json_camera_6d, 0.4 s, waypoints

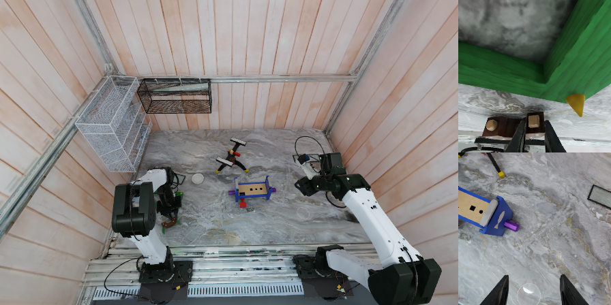R 302 125 795, -23 14 96, 89 -37 27, 52. L -251 292 868, 9 86 51, 96 -20 17, 20. Camera 880, 0 -63 -78
{"right": {"position": [0.302, 0.125, 0.795], "rotation": [-0.398, -0.917, 0.035, 0.888, -0.375, 0.267], "gripper": 0.052}, "left": {"position": [-0.251, 0.292, 0.868], "rotation": [-0.251, -0.474, 0.844, 0.964, -0.204, 0.172], "gripper": 0.020}}

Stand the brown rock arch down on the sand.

{"right": {"position": [0.250, 0.122, 0.781], "rotation": [-0.327, -0.919, -0.222, 0.914, -0.367, 0.172], "gripper": 0.052}, "left": {"position": [-0.241, 0.254, 0.830], "rotation": [-0.270, -0.509, 0.817, 0.957, -0.236, 0.169], "gripper": 0.005}}
